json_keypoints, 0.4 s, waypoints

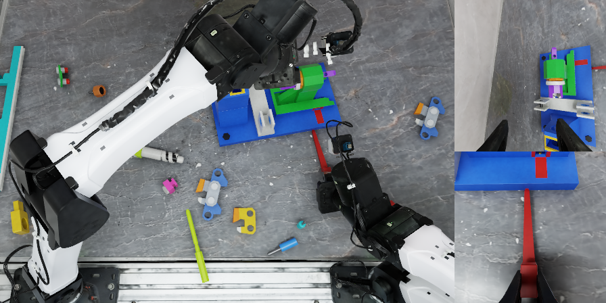R 216 -218 19, 62 11 -78, 17 -99 0, 16. L 372 -101 244, 52 -40 -75, -85 -14 -51, 52. Camera 3 6 815, 32 -1 -95, -1 -100 1
{"right": {"points": [141.7, -231.6, 112.3, 213.3, -200.7, 19.3, 219.4, -235.8, 19.2]}, "left": {"points": [309.5, -52.4, 333.7, 341.6, -106.0, 225.2, 402.5, -95.7, 261.9]}}

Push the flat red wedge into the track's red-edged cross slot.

{"right": {"points": [147.9, -235.0, 113.6, 223.2, -210.2, 23.0, 226.8, -229.9, 22.8]}, "left": {"points": [309.5, -52.2, 333.7, 341.5, -105.9, 225.1, 402.6, -95.6, 261.9]}}
